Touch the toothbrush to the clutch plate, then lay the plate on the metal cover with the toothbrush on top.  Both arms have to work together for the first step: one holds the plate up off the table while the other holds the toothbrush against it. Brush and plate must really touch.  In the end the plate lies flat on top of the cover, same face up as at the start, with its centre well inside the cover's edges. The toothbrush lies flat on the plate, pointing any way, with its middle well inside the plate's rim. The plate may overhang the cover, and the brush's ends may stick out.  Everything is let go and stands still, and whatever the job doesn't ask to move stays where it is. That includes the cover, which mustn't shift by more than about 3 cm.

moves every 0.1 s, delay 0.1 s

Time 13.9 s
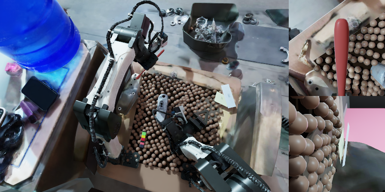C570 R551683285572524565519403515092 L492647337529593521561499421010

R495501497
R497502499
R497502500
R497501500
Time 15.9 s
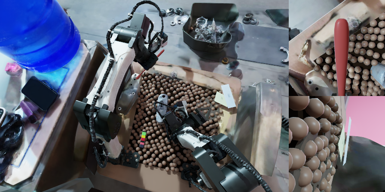C570 R554684288579527555522404516093 L492647337529593521561499421010

R499503508
R498503506500500503477
R498503506500500503477
R498499506502500502487
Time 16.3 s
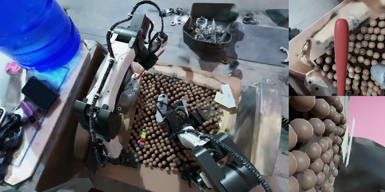C570 R554686288578530554523405520077 L492647337529593521561499421010

R499493508505501501500
R499493507504501500500
R499493507504501500500
R498493506504501500480
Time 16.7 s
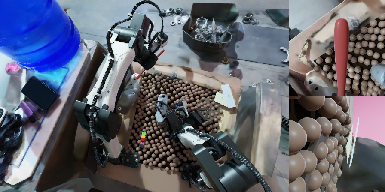C570 R554687288578532554524405521070 L492647337529593521561499421010

R498493506504501500480
R498492506505501500489
R499492505504501499500
R500494502504501499500
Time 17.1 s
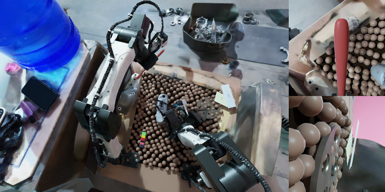C570 R554686289578532554525405520050 L492647337529593521561499421010

R500494501503501499500
R501495501503501499480
R501495501503501498480
R501496500502501498489
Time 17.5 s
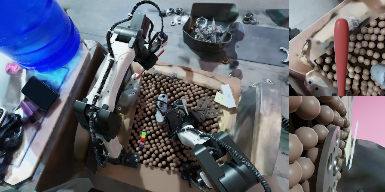C570 R553686290578531554525405519031 L492647337529593521561499421010

R501497500
hold
hold
R500500499500500500482
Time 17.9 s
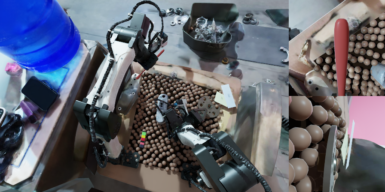C570 R554685290579530554524404517030 L492647337529593521561499421010

R500501499500499500482
R500501499500499500490
hold
R500501498
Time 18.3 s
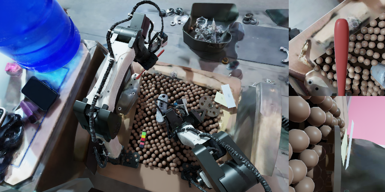C570 R553685290578529555525404516012 L492647337529593521561499421010

R501501498
R501501497498499499488
R501501498498500499488
R500500499499500500495
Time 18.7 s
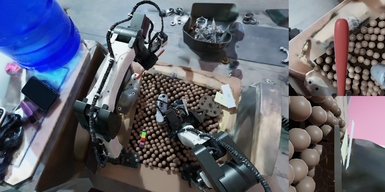C570 R554685290579529555524404517006 L492647337529593521561499421010

R500500500499500500495
R500500500499500500495
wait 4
R498498497
R497497493
R496492487
